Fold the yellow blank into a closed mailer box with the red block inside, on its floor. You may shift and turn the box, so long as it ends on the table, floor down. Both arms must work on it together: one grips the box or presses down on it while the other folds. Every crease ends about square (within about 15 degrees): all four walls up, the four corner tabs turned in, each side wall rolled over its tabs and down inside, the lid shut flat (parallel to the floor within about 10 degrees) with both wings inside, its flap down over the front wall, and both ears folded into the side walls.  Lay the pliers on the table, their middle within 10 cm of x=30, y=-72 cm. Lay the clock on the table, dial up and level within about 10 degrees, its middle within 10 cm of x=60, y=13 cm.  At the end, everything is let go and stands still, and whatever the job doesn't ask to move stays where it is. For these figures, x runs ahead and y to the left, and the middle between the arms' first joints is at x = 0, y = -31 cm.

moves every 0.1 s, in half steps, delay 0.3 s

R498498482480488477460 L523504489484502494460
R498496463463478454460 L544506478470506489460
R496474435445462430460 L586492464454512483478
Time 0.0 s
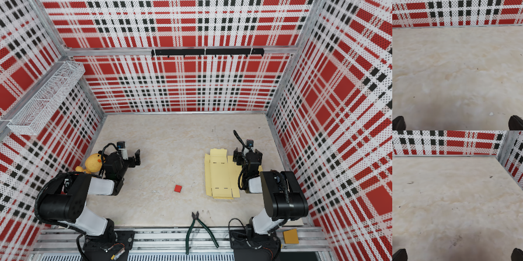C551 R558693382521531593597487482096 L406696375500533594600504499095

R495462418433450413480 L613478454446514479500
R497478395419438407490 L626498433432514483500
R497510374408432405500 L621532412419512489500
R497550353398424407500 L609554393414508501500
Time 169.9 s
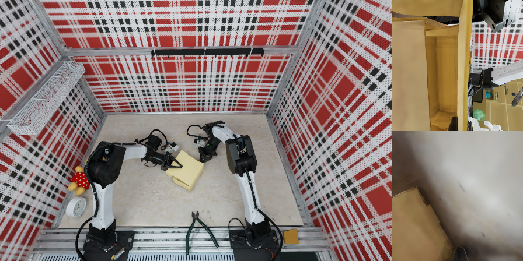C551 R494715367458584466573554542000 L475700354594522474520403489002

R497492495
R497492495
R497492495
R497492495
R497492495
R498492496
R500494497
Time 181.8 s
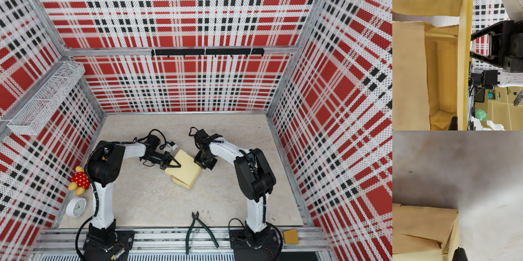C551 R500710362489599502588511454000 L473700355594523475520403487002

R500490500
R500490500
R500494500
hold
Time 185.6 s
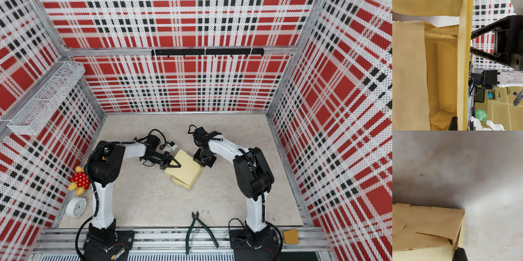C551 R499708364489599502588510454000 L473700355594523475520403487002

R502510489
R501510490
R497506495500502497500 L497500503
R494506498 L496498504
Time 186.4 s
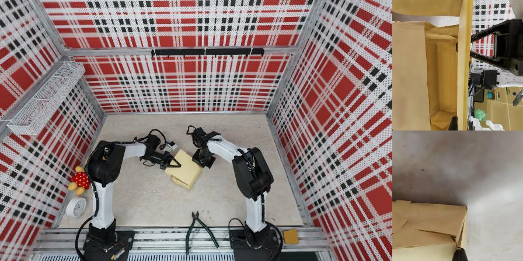C551 R498708364490599501588510454000 L473700356594523475520403488002

R490512496 L488504505
R491512495 L490504505
R493512496 L490504505
R493512496 L490502505
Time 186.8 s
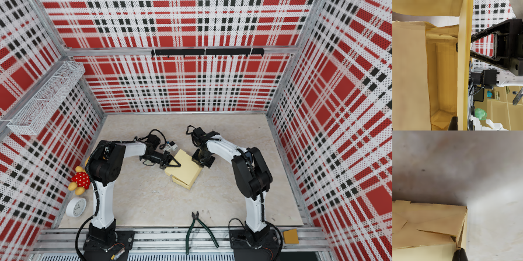C551 R498708364490600501588509454000 L472700356594522474519403487002

R493512496 L490502505
R493512496 L492502503
R496512496 L495502503
R498510496 L497502503
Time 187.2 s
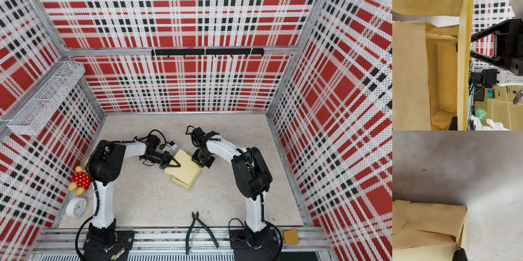C551 R498708364490600502588509454000 L472700356594522474519403487002

R500510494 L497502503
R500512494
R500510494
R500510494
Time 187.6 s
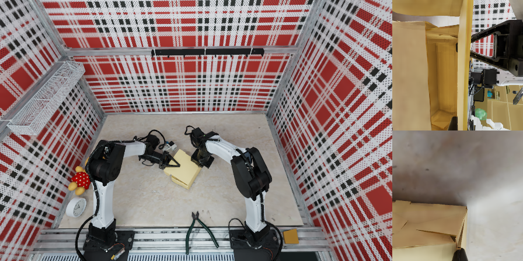C551 R497708364491600503588510454000 L471700356594522475519403487002

R500510494
R501510493
R501508496
R501504499499500501500
R503502500
R503502503
R507502507
R509502511
R511502512499500501500
R511502512
R512502513
R514504515
R512504513
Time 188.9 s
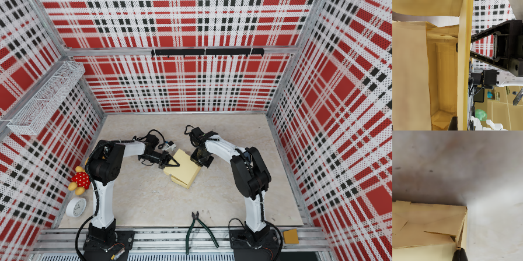C551 R497708365490599502588510454000 L471700357594522475519403487002

R512504513
R512502513
R512502513
R512502513
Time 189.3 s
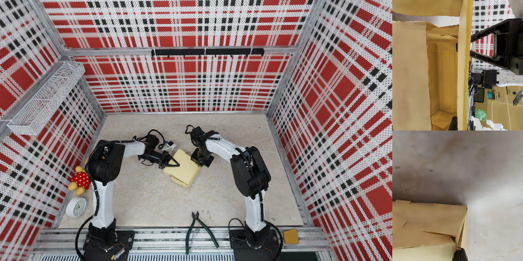C551 R496708365489599501588510454000 L471700357594522475519403487002

R512504513
R512502513
R512502513
R505496510507500504500 L500492500502500504498
R499488504510500506500 L499482501505500507498
R498488506515500513500 L499478501508498515498
R496488507518500519500 L500476500511498523498
R499488510517500523500 L501468501521496537498
R499488507517500526500 L501462501526496550498
R499488507516498525500 L504456498531494562498
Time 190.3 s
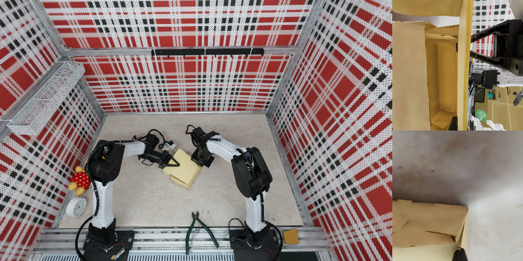C551 R496708365486599505588515455000 L471699357593526475523404486002

R500488506516498525500 L503452497535492569498
R503490503514498520500 L505452491537490570498
R504490501514498520500 L506452490537490570498
R508500497506498514500 L509462490534490570498
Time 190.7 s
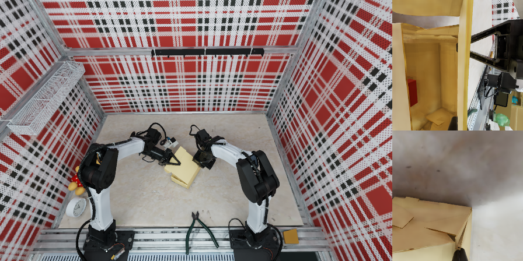C551 R496707365476597511585526455000 L474693355583551480546415473002

R511510494502498507500 L512470487534492570498
R512510492 L515472486532494560498
R512510492 L519474485530494551498
R510490495504496504500 L516480488522496536498
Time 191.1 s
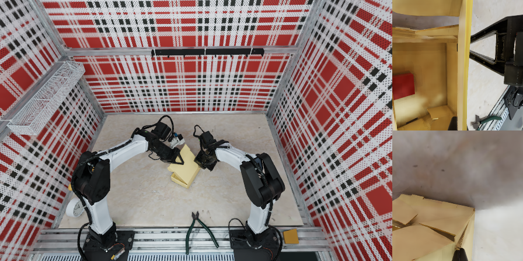C551 R496707365469594514583534456000 L480686352558582494573446458002

R510468498509496511500 L515482492515498522498
R534454495509494508500 L511486494511502512498
R558440495509494508500 L511486494506504505498
R568442505507492504500 L509486492506506502498
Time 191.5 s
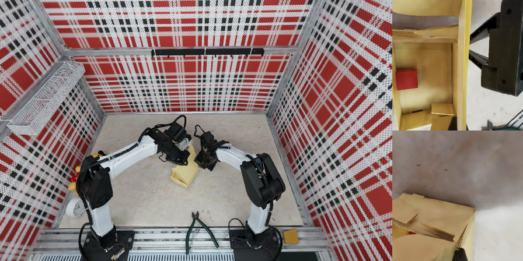C551 R496707365467593515583536457000 L483684350541591504582465454002

R570456509503490497500 L512484489504510501498
R566466508501486493500 L512484489501520499498
R563462510501482490500 L512482489500532497498
R562464518501476484500 L511484491498546496498
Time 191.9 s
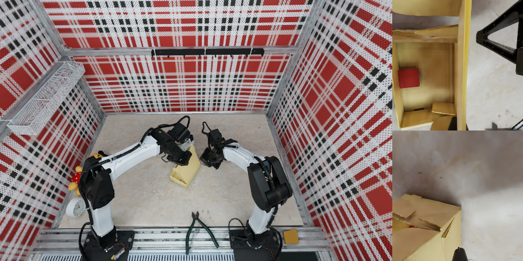C551 R506702367466593515583537458000 L484683350536593507583471452002

R561470519499468480500 L512484489497558495498
R557474524500466476500 L509486492495562493498
R558476525500464473500 L508486497494562492498
R552478520500470476500 L508488497495554490498
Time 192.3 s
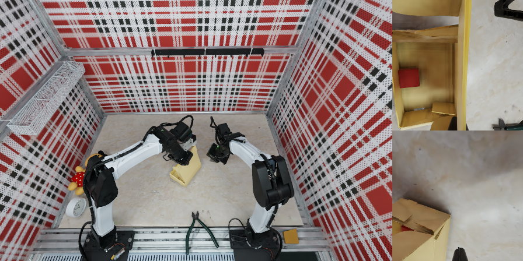C551 R512698371469594513587533464000 L485683350534594503575474440002

R545480516502476480500 L511488497495548490498
R537484506499482483500 L509492490494534489498
R534488506499484486500 L511498488492524491498
R527488503498490490500 L508498485492516491498
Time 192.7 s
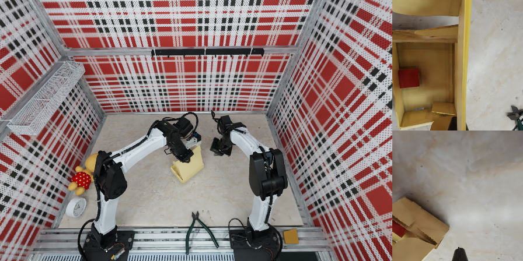C551 R517697377477597511594525478000 L485683354533594494559475423002

R525488499500494494500 L509496487492512491498
R520486496 L508496485491508492498
R518484498 L508496488491506492498
R517484496 L508496488491506492498
